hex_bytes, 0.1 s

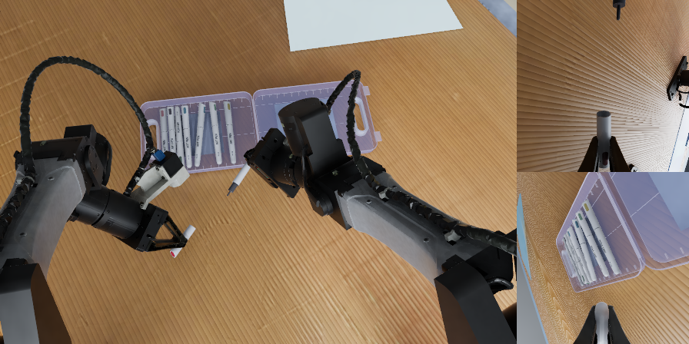R -10 718 332, -57 69 44, 62 72 -32, 10. L -126 718 192, 65 74 -13, 63 -64 -44, 12. Camera 798, 0 92 39, 100 0 0

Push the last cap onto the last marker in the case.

7E380480280480F811FED8008008007FC7F2803FFF
